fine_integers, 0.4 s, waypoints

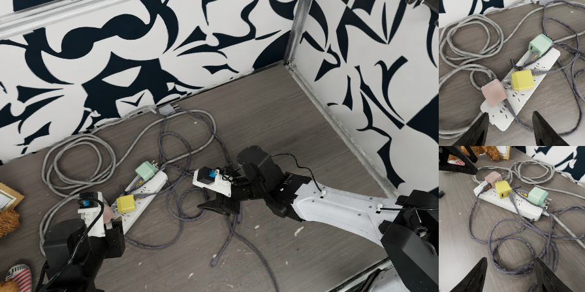R 389 -68 98, 43 73 -53, 86 -52 -2, 60. L 421 165 117, 67 -22 -71, -36 -93 -4, 56. Camera 164 -9 776, 43 -20 -88, -45 -89 -1
38891,-6823,9752,-20835,-11560,-11399,5955,42088,16480,11689,27688,-5333,11444,5637

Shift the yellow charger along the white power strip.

39166,-6700,9945,-20774,-11593,-11519,5980,43486,14549,11094,29510,-3320,10985,5638
